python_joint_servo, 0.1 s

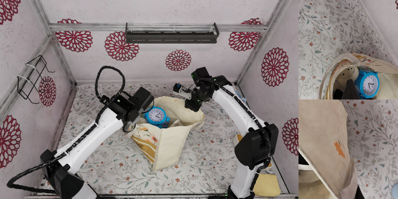R joints 19 109 108 -69 -10 -39, 401 -135 205, 29 26 -92, 85 -52 12, 8. L joints -40 91 96 -76 -34 -96, 308 162 268, 58 25 -78, 75 -54 39, 0. Camera -128 62 891, 64 -1 -77, -1 -100 0
right.servo_j([0.327, 1.896, 1.879, -1.202, -0.167, -0.678])
right.gripper.move(0.008)
left.servo_j([-0.706, 1.580, 1.671, -1.330, -0.592, -1.682])
left.gripper.move(0.000)

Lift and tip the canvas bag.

right.servo_j([0.325, 1.896, 1.982, -1.281, -0.212, -0.653])
right.gripper.move(0.000)
left.servo_j([-0.710, 1.616, 1.720, -1.451, -0.533, -1.683])
